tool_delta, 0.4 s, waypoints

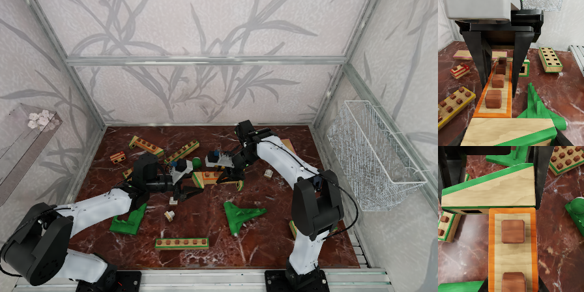R -5 687 431, -69 71 -13, -17 1 98, 31. L -72 673 403, 95 25 18, 19 -2 -98, 63. Camera 876, 0 77 64, 100 1 0

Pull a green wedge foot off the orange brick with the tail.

R469498494499488506469 L506488485506501501459
